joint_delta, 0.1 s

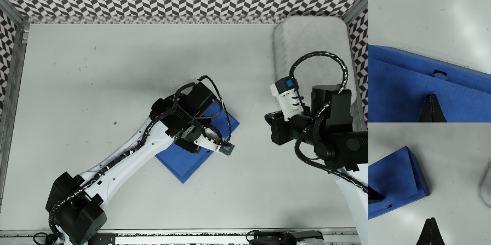R joints 5 80 70 -49 -19 -10, 336 -219 184, 44 36 -82, 39 -90 -19, 0. L joints -44 121 105 -60 19 75, 295 -54 97, -9 -38 -92, -87 48 -12, 0. Camera 155 7 851, 25 -1 -97, -1 -100 1

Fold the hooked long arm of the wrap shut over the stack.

L501500504479508504500
